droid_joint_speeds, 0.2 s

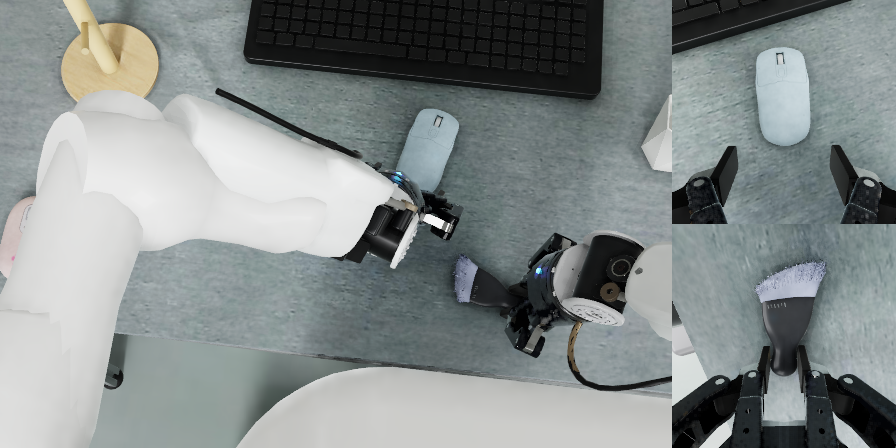R joints -56 -33 103 -93 35 -3 44, 309 -164 15, 7 20 -98, 95 -31 0, 27. L joints -77 -4 -126 -77 48 38 5, 428 -31 57, 50 -21 -84, -37 -93 1, 75. Camera 94 25 981, 29 2 -96, 8 -100 0

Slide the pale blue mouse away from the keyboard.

[0.00, 0.00, 0.00, 0.00, 0.00, 0.00, 0.00, 1.00, 0.09, -0.30, -0.11, 0.91, -0.14, -0.47, -0.50, 0.15]
